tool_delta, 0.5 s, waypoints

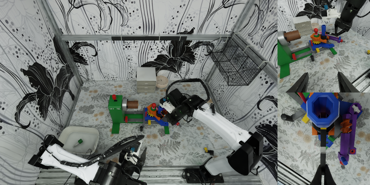R 182 700 384, -17 96 22, 78 0 62, 7. L 2 625 199, 43 36 83, 89 0 -46, 50. Camera 884, 0 77 64, 100 0 0

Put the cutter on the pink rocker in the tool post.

R510499503500500500493 L500500500500500500499
